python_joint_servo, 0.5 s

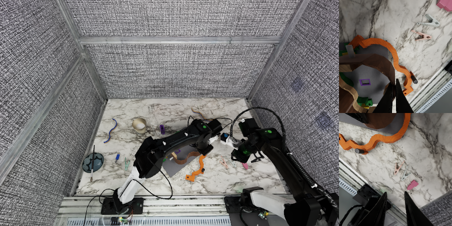R joints 8 67 60 -76 -6 -41, 190 -257 157, 11 13 -99, 76 -65 0, 33. L joints -59 126 116 -68 3 -4, 240 -106 116, 7 -19 -98, -83 -56 6, 4. Camera -127 75 880, 64 -1 -77, -1 -100 0
right.servo_j([0.142, 1.163, 1.051, -1.328, -0.102, -0.716])
right.gripper.move(0.033)
left.servo_j([-1.023, 2.199, 2.028, -1.191, 0.047, -0.064])
left.gripper.move(0.004)

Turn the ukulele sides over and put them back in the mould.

right.gripper.move(0.034)
left.servo_j([-1.021, 2.198, 1.989, -1.174, 0.043, -0.062])
left.gripper.move(0.000)
